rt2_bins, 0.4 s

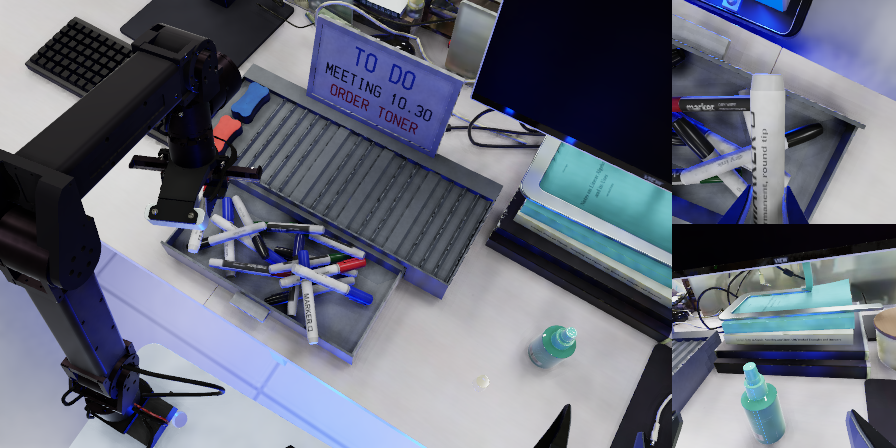R 241 -256 165, 98 19 -8, 18 -97 -17, 88. L 267 321 133, -29 -11 -95, -37 93 1, 15. Camera 25 -26 867, 38 21 -90, 48 -88 0

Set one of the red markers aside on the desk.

0 128 128 128 128 128 128 0 129 132 126 128 127 158 255
